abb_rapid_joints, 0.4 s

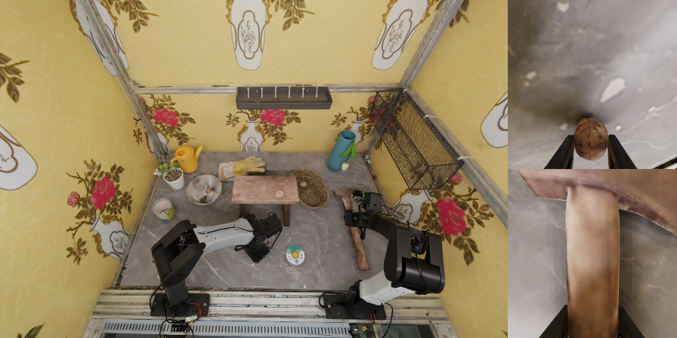R joints -15 92 41 -11 -6 -9, 337 -383 15, 48 -3 -88, -8 -100 -1, 38. L joints -57 104 67 -53 0 -8, 172 43 29, -1 0 -100, -75 -66 0, 29. Camera -95 25 890, 63 3 -77, 1 -100 -2
T_ROB_R: MoveAbsJ [-15.4,91.9,41.5,-11.4,-6.1,-9.1], vmax, fine, tool0;
T_ROB_R: g_MoveTo 37.9;
T_ROB_L: MoveAbsJ [-57.0,104.0,66.6,-52.9,0.1,-8.1], vmax, fine, tool0;
T_ROB_L: g_MoveTo 28.8;

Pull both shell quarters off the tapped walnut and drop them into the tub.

T_ROB_R: MoveAbsJ [-15.1,91.7,42.1,-11.5,-5.1,-8.7], vmax, fine, tool0;
T_ROB_R: g_MoveTo 26.9;
T_ROB_L: MoveAbsJ [-57.4,94.4,70.4,-52.5,-3.0,-4.8], vmax, fine, tool0;
T_ROB_L: g_MoveTo 18.0;
